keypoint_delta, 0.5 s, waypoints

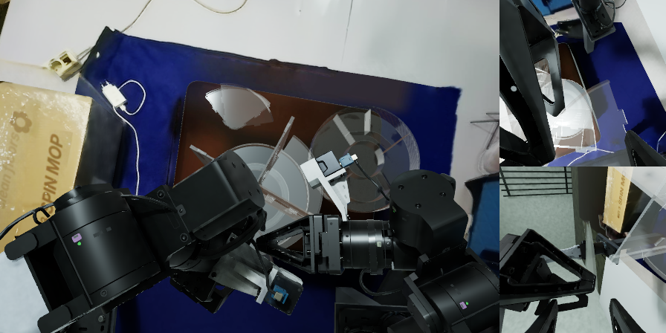R 28 483 -20, -96 28 -1, 28 96 -5, 51. L -9 489 -35, 44 88 -17, -47 6 -88, 80. Camera 835, 0 99 16, 100 0 0

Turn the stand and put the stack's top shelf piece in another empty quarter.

R500500500501505499498496500 L504491502513499511506493501
